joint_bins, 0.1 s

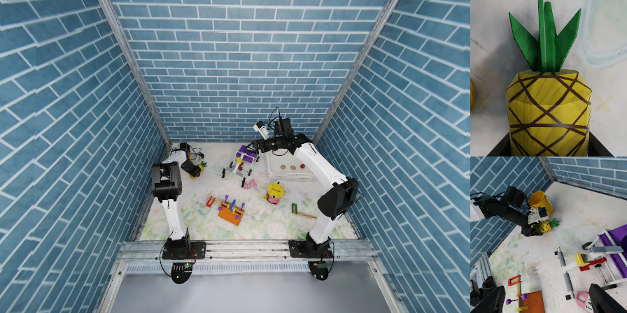R joints 23 104 106 -44 -38 7, 401 -16 308, 30 80 -52, 65 -57 -50, 85. L joints 6 120 88 -48 9 41, 436 324 33, 20 -14 -97, -58 -81 0, 61. Camera -138 74 864, 65 -1 -76, -1 -100 1

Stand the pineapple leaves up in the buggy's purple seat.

131 133 127 136 130 131 237 127 124 132 121 129 127 135
